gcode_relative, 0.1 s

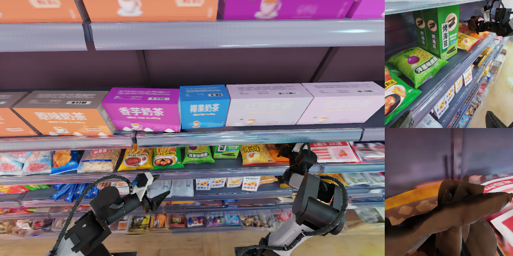R 442 -570 82, 91 -40 -11, -40 -92 -1, 12. L 211 80 159, 57 -80 -19, -82 -58 1, 75. Camera -42 -26 731, 69 -3 -73, -4 -100 0

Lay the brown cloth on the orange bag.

T1 G91 G1 X0.8 Y-0.8 Z-0.8 A0.2 B0.4 C-0.1 S7.1
T2 G91 G1 X0.0 Y0.0 Z0.0 A0.0 B0.0 C0.0 S74.9
